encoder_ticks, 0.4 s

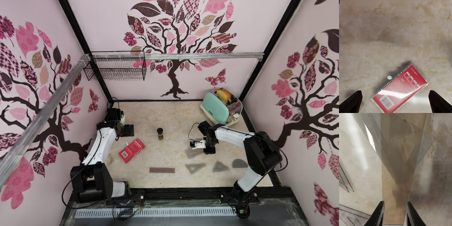R joints 26 98 58 -50 0 -56, 251 -180 39, 0 -1 -100, 99 -11 0, 30. L joints 6 79 63 -48 2 1, 327 337 165, 45 4 -89, 8 -100 0, 92. Camera -129 64 881, 64 -1 -76, -2 -100 -1
2342,3161,2703,1474,2046,1405,30,2112,2947,2763,1507,2070,2061,92

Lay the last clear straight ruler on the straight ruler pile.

2346,3155,2708,1466,2045,1409,25,2112,2947,2763,1507,2070,2061,92
